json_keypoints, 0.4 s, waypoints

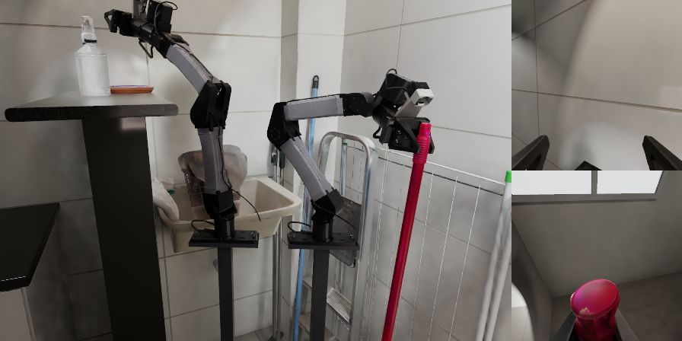R -242 -307 339, -95 -16 -28, -18 98 4, 27. L 228 509 670, 50 78 37, 85 -53 -1, 92. Camera -948 10 476, 96 4 -26, 5 -100 0
{"right": {"points": [-128.9, -288.0, 372.4, -238.3, -330.0, 337.6, -246.6, -283.5, 339.6]}, "left": {"points": [168.4, 414.7, 625.4, 275.2, 479.1, 669.7, 180.7, 538.6, 670.5]}}

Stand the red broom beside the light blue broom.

{"right": {"points": [-17.6, -277.4, 374.5, -105.2, -353.2, 341.4, -117.0, -337.0, 341.7]}, "left": {"points": [168.3, 414.7, 625.4, 275.3, 479.2, 669.6, 180.4, 538.6, 670.6]}}
